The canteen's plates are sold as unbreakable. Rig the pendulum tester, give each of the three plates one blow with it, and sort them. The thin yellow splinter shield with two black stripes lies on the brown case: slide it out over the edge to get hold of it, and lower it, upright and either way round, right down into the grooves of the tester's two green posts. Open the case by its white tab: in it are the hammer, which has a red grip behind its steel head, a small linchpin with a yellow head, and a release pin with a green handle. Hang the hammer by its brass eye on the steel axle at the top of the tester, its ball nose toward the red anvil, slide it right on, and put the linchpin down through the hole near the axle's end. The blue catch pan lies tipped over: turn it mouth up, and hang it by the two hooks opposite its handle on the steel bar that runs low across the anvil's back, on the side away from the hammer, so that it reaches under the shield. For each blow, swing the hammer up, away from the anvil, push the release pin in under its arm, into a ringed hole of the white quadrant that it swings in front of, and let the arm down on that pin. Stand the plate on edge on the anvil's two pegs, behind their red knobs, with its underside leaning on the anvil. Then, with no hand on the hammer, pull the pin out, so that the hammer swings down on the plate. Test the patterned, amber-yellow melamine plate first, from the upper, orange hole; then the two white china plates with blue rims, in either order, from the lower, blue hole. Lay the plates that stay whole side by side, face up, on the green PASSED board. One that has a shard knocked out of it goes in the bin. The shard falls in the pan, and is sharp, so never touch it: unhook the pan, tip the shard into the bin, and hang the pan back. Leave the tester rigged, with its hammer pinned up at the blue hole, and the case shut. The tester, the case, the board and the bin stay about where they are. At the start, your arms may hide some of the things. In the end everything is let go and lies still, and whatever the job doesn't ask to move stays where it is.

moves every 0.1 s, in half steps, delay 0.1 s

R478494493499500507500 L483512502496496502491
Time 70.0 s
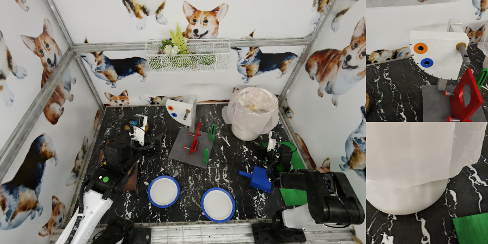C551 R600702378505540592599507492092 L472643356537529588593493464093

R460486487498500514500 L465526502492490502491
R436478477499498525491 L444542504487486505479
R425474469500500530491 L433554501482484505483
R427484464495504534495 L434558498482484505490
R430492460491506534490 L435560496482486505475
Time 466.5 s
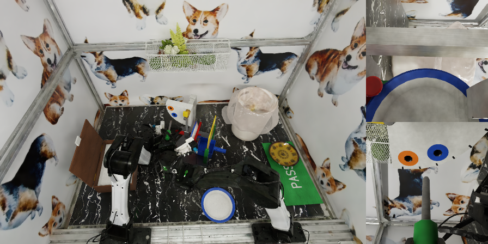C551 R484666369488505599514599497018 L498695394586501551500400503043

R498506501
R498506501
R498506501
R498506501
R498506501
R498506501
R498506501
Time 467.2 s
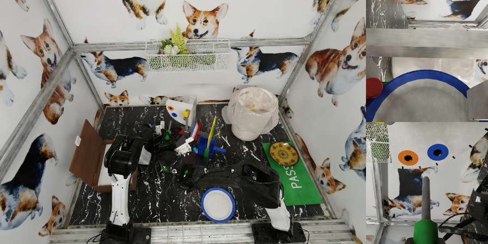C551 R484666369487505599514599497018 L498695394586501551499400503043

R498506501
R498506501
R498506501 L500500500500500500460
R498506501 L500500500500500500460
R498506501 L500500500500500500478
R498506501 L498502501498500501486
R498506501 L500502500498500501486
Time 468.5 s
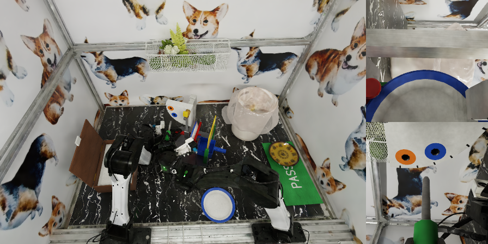C551 R484667369487505599514599497018 L498694394586501551500400502015

L464492510507500530490
L461490511507500535490
L461488511509502534490
L463486510509502534490
L462484509509502534490
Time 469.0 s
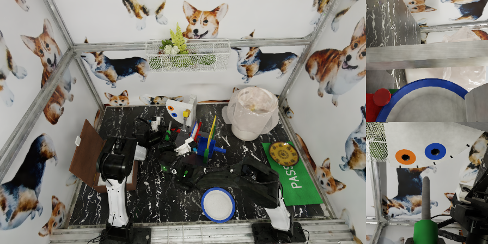C551 R484667369487505599514599497018 L492692397584512552517402496015

L461482507510502536490
L461478507510500536490
L461476507510500537490
L461474507510500537490
L461468507511500539490
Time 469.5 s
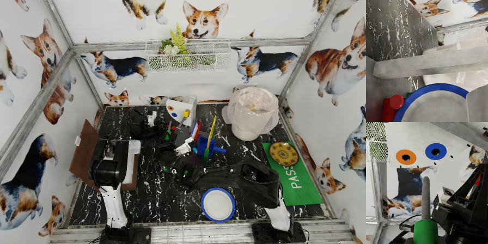C551 R483667369487505599514599497018 L486689399581525552535407490015

L458466506512498541490
L458460506514496545490
L458456506515496546490
L456448507517496550490
L455442508519496553490
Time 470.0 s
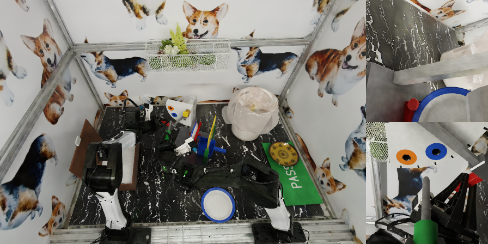C551 R483667369487505599514599497018 L480683402575539554555418483015

L454434506520496555490
L455428505521494559490
R497502504500502500490 L461428502521494557490
R493504508500504500490 L465428502520494555490
R490508512500508500490 L470432500520494551490
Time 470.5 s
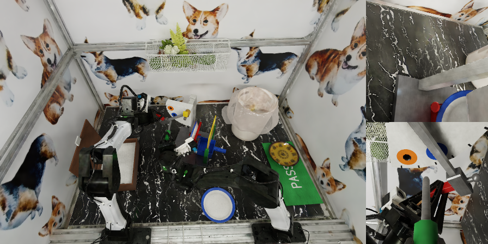C551 R483666370488505599513599497018 L474673404561553559576440476015

R491514514499508498490 L477436499518496547490
R496516513498510496490 L480438497519494544490
R500514513498512496490 L483440498517496541490
R503510510499512498490 L487452496515496533490
R503510510499512498490 L489456497513496529490
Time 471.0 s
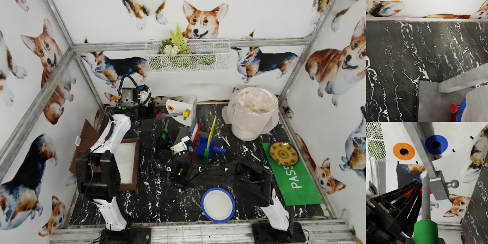C551 R480667372490505599514599497018 L471665404549561563587459472015

R504512507499512498490 L491458496514496527490
R504512507499510498490 L493460495513498525490
R503512510500512500490 L494466497511498521490
R501514511500512500490 L495472496508498516490
R503512510500510500490 L495478496508498512490
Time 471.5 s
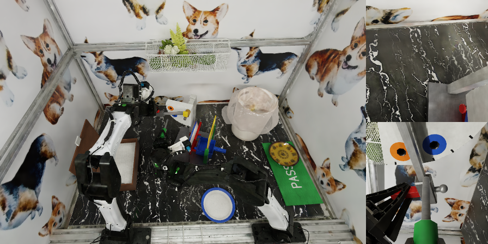C551 R478668374494504600513599496018 L471662404543563565590467472015

R505514509499510498490 L495480496507498510490
R505512509499512498490 L495480496507498510490
R504508507499510498490 L495480496507498510490
R505510504499508498490 L495480496507498510490
R510510502499508498490 L495480496507498510490
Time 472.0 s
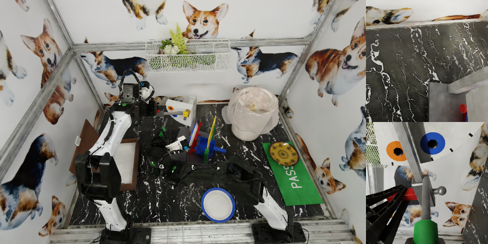C551 R477669376497504600514599496018 L471662404543563565590467472015

R510508502499506498490 L495480496507498510490
R507508501499506498490 L496482497507500510490
R507508501 L496486497505500506490
R507508501 L499490498
R507508501 L499494498
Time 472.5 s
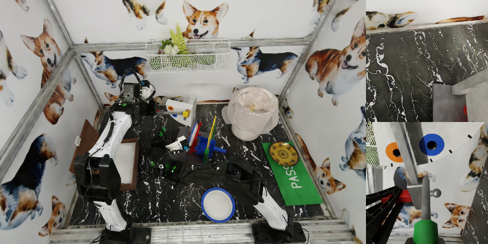C551 R477669376498504600514599496018 L470660404540563567592472472015

R507508501 L499494498
R507508501 L499494498
R506508499 L499494498
R504504500 L499494498
L499494498
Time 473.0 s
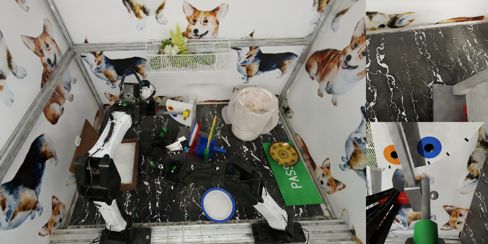C551 R478670376500505600515599495018 L470660404540563567592472472015

L499494498
L499494498
L499496498
L499496498
L499496498
hold
R503500501
R505500504
R508500507
R511500508500502500490
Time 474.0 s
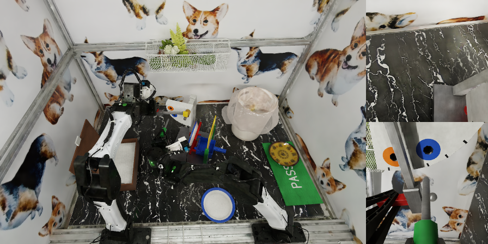C551 R478670376501505600514599495018 L470660404540563567592472472015

R511500508
R510500506
R509500504500502500490
R509500504
R510500506
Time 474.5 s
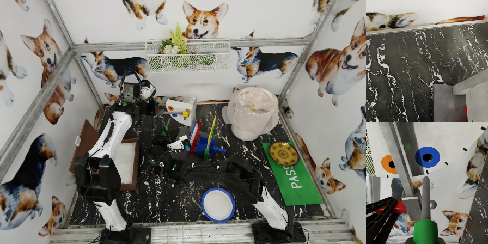C551 R480670378502505600514599495018 L470660404540563567592473471015

R510500506
R513500507500502500490
R512500505
R510500506
R509500504
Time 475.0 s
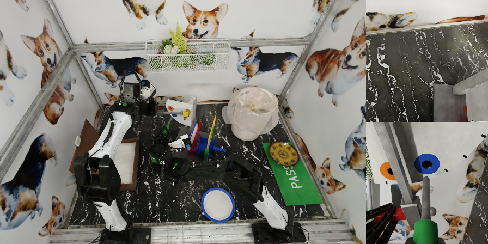C551 R481670380504505600514599495018 L470660404539563567592473471015

R509500504500502500490
R508500503
R508500503
R509500504
R509500504
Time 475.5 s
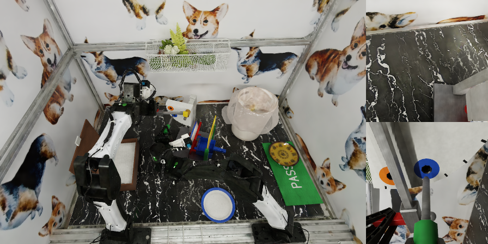C551 R482670381505505600514599495018 L470660404539563567592473471015

R509500504
R509500504500500500490
R508500503
R508500503
R506500503
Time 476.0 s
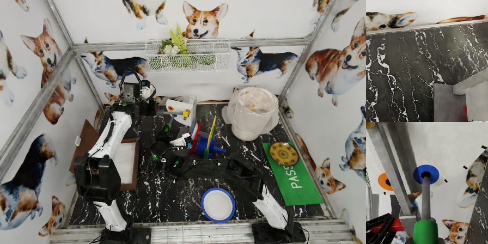C551 R483670382506505600514599494018 L470660404539563567592473471015

R506500503
R505500504
R505500504
R503500505
R502500504
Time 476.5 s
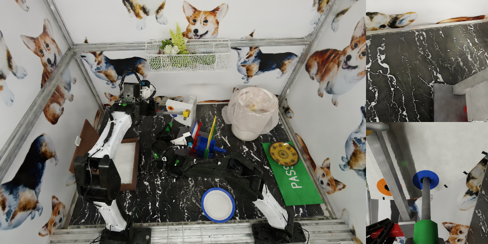C551 R484670383506505600514599494018 L470660404539563567592473471015

R503500505
R504500507
R505500509
R504500507
R505500504
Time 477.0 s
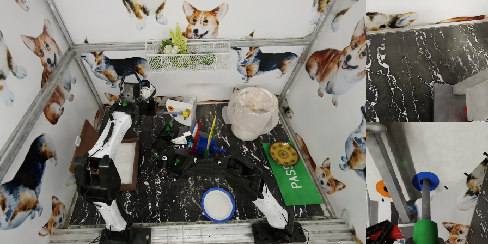C551 R484670384506505600514599494018 L470660404539563567592473471015

hold
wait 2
R504500507
R506500511
R507500514
R508500516
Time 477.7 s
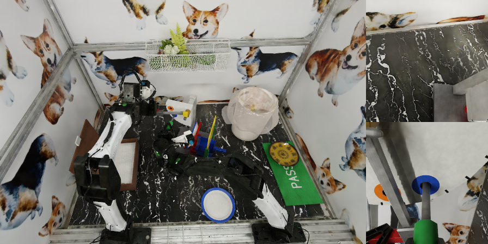C551 R485670386506505600513599495018 L470660404539563567592473471015

R508500516
R507500517
R506500511
R504500507
L500508500499500494490
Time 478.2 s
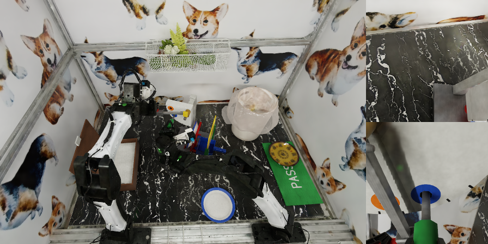C551 R486670388505505600513599495018 L470660404539563567592473471015

L503518501495500487490
L506528499494502480490
L508538498491502473490
L511542499491502469490
L511544499489502470490
L511542499491502469490
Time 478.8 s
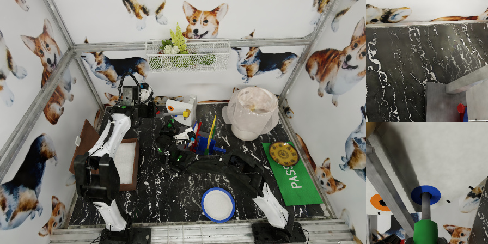C551 R486670389505505600513599495018 L471664403546561564588461473015

L513540500490502472490
L512530501492502477490
L510522502494500485490
R502500499500502500518 L508518503496502488525
R501500497500502500518 L508516503497502490525
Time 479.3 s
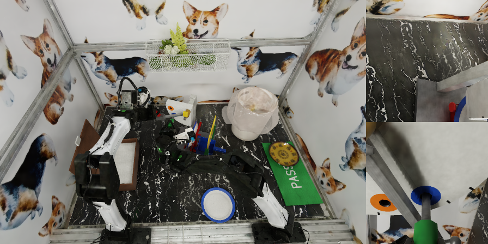C551 R486670389505505600514599495019 L471667403551558563585454474017

R502500499500502500516 L508516503497502490522
L504524498494500492500
R498500496 L501530497490498494500
R498500496 L499534494488498495500
R498500496 L499536494487498496500
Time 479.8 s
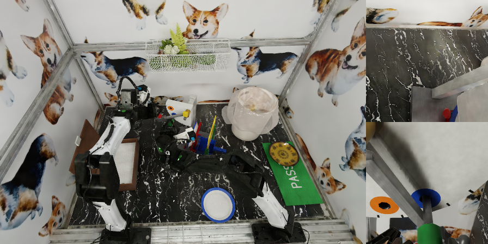C551 R487670389505505600514599494035 L472664404553554565583453471039

R496500497 L499536494487498496500
R496500497 L499536494487498496500
R496500497 L499536494487498496500
R496500497 L499536494487498496500
R495500496 L499536494487498496500
R489500479 L499536494489500497500
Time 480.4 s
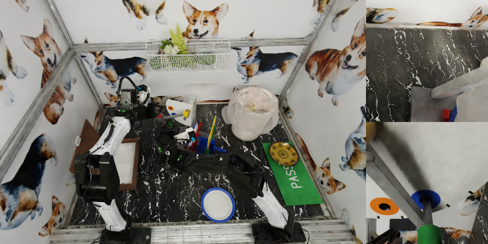C551 R487670389506505600514599494035 L472665404554554565583451472039

R481500460 L499536494490500498500
R477500442 L489522488491500500500
R469502424 L482506482
R469496415499496498500 L472494472
R478488414498496496500 L469484462
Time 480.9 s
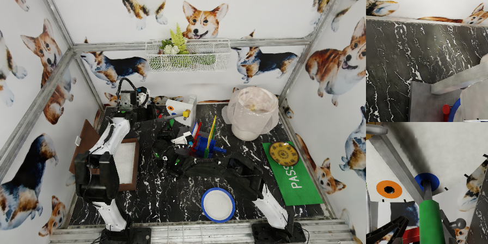C551 R483671380506505600515599494035 L471667403554556563582449474039

R504456442496488488500 L472478458
R526422468495482482500 L478482462
R534408487496482484500 L486498469
R534398491497474481500 L493510479494504501500
R538416491495470473500 L496516484494502501500
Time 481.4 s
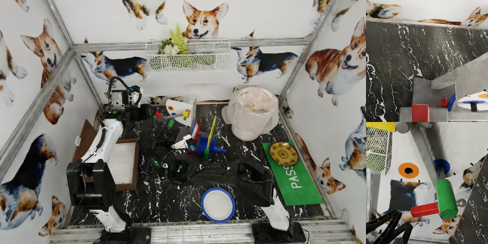C551 R486660373499506600524597494035 L466661398554555564582449474039

R530450489493472470500 L498516488495502503500
R532450483494468467500 L497514490
R537448476495462464500 L497510490
R531462477495468469500 L497508490
R540452473496466471500 L501516479502506504500
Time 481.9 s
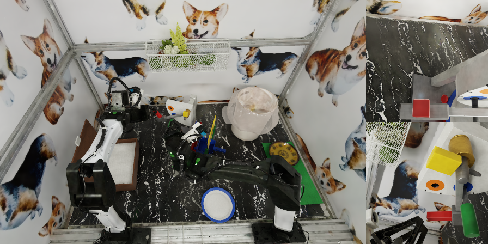C551 R495650371485511598543590496035 L466662397554556563582449474039

R543456466498462470500 L501524468507512505500
R535478468496468471500 L502520470507512505500
R543474462499466471500 L505520466516518505493
R544476455498462470500 L510520459524522508493
R537490458498468474500 L507520462520520508495
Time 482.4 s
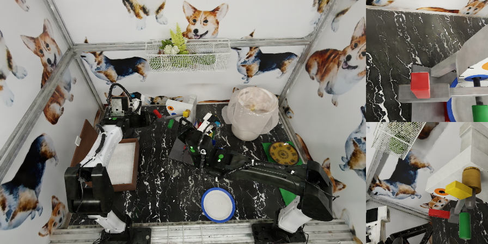C551 R504644366470516594558582504035 L467667390557555561581451467033

R539484457500468478500 L517520459525524509495
R536490452501466477500 L524520458532528510495
R544506446499464471500 L537536445537530510492
R548502441501462472500 L549536447540532511494
R542500442501464477500 L558526461543532509494
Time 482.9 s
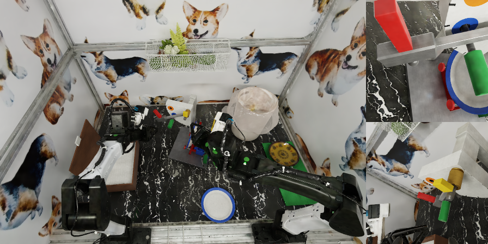C551 R515640358458521588568572515035 L471676379563550559577460451023

R533508447502468478500 L565520469545530508500
R515512463500476487500 L563516474544526506500
R501514477500482491500 L561514475541522506500
R495512487497488495500 L556508482540520504500
R497506490499492498500 L552504487538516503500
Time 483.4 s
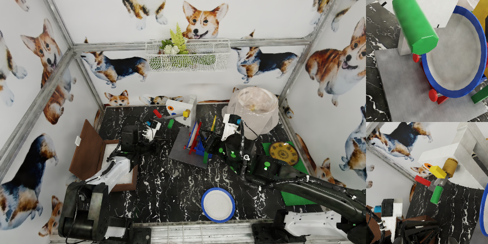C551 R519641353450525583572566524035 L484683370572541556568473432021

R498502492498494501500 L544504493536512504500
R498498492 L541508497531508504500
R499498494 L538516500528506506500
R499496494 L539524502523504506500
R499494494500496504500 L525522505519502506500
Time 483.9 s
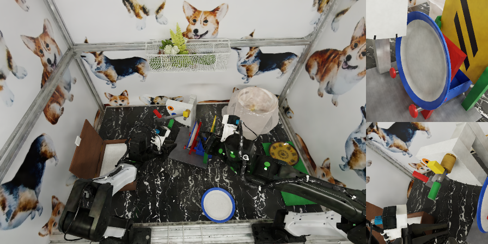C551 R519642352450526582572565524035 L493684367578532555561486422021

R499494494500496504500 L522520507516500505500
R499494494500496504500 L520518508516500505500
R499494494 L522522507514500506500
R499494494500496504500 L518524504510500506500
R498494492500496504500 L513522504510498506500
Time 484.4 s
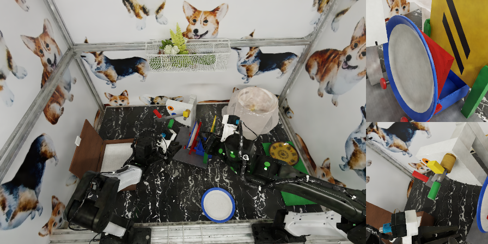C551 R519642352449526582572565524035 L498686367579528555558493419021

R499494494 L512520505510498506500
R500494496 L513524504508498507500
R500496496 L513526504508498507500
R500496496 L513526502507498505500
R501496497 L508524503505498504500
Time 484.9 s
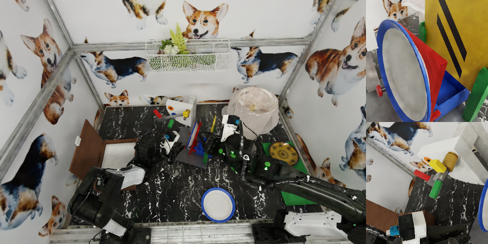C551 R519642352449526582572565525035 L501687367579526555557497418021

R500496496 L502522504503498505500
R501496497 L499518503503496505500
R501496497 L497518504500496504500
R501496497 L499520503
R501496497 L498520501
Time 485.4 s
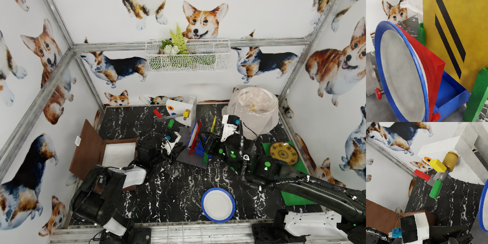C551 R519642352448526582572565525035 L501687367579525555557499418021

R501496497 L498520501
R501496497 L498520501
R501496497 L498520501
L498520501
L498518501
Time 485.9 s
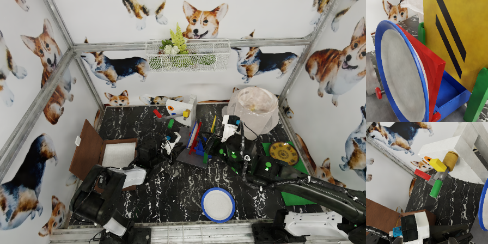C551 R519642352448526581572565525035 L501688367579525556558499419021

L498514501
L501506502
hold
hold
hold
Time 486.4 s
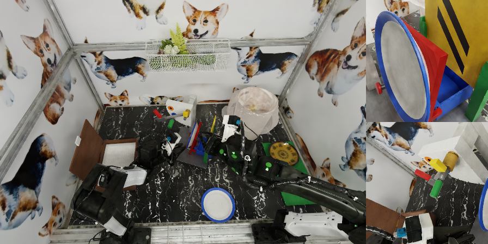C551 R519642352448525581571565525035 L501689367578527556559499419021

hold
hold
hold
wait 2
L510502506
L520506512
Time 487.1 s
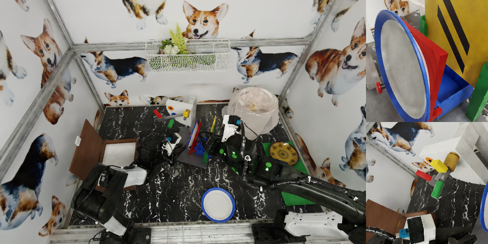C551 R519641352448525582571566525035 L501690367578527556559499419021

L528508519
L527498526504500498500
L523488526505498497500
L517484525507498496500
L517486520505498497500
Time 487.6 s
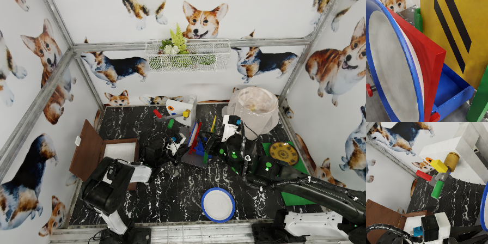C551 R519641352448525582571566525035 L506693370578529555558500418021

L517490520
L514488518
L510488515
L510488515
L510490515
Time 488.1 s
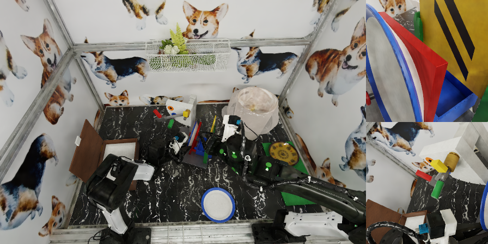C551 R519641352448525582571566525035 L508694371578528556558501418021

L512490514
L508490512
L506488511
L503488510
L503486510
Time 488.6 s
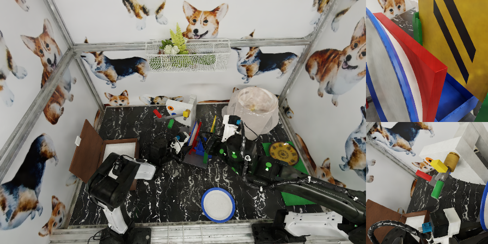C551 R519641352448525582571566525035 L510694372578528555558501418021

L503486510
L503486510
L502488508
L502488508
L501490506
L501492506
L501492506
L501492506
L501492506
L501492506
L500494504
L499496503
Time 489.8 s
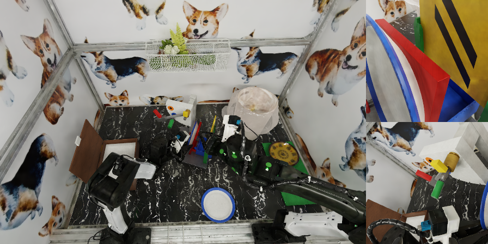C551 R519641352448525582571566525035 L510693373578527556558501418021

L499496503
L499496503
L501496502
L499498503
L501498502
L501496502
L501496502
hold
L501496502
L501496502499500498479
L501498502500500500479
L499498503500500500493
L503500496
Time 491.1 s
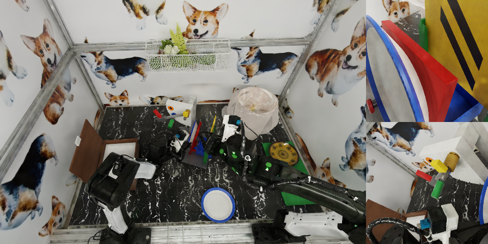C551 R519641352448525582571566525035 L509692374577527557559501419004

L503500496
L503500496
L504492495
L504484495
L504478495
L504470495
L504464495
L503458494
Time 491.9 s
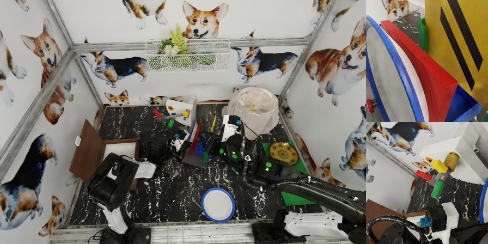C551 R519641352448525582571566525035 L510692374577529556559500419004

L504452495505502497496
L505446497507502496496
L506452499507502496496
L504458500507502496496
L504466498507502496496
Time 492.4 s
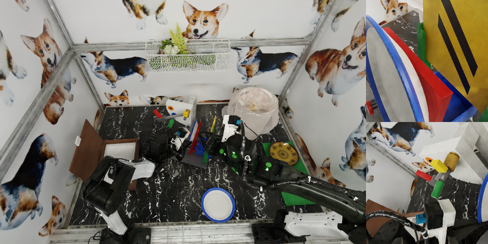C551 R519641352448525582571566525035 L510689373577530556559499419004

L504468498507502496496
L504466498509502495496
L504464498509502495496
L504464498509502495496
L504464498509502495496
L504464498509502495496
L504464498509502495496
L504468498509502495496
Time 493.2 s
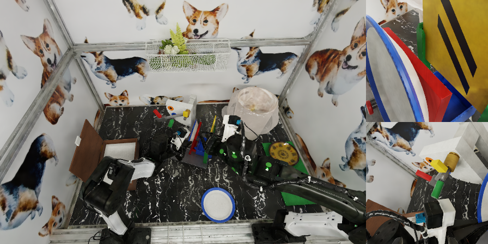C551 R519641352448525582571566525035 L510688373577530556559499419004

L503478501507502496496
L503490501
L503494501
L503492501
L503494501
L503494501
L503494501
L503494501
L503494501
L503494501
L503494501
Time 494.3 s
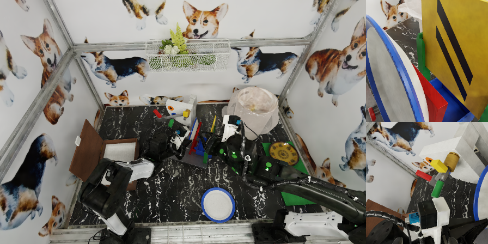C551 R519641352448525582571566525035 L510686373578528556558500419004

L501496502
hold
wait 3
R501502497503496494500 L493498483
R503502494505492488500 L487498466498498501496
R505504488510484477500 L479498446
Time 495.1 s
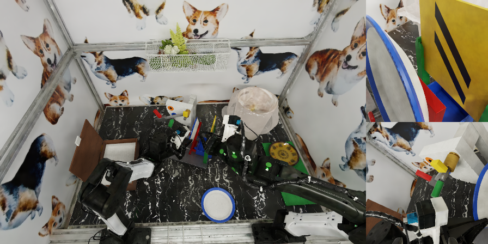C551 R519641351447525581571565526035 L510684372579526556558501418004

R509506482515478468500 L472502433495498503496
R511510478517474459500 L470512430491498505496
R512514476517470455500 L469520431489496506496
R509518475518468452500 L467530427488496506496
R509520475520468451500 L465536424488496506496
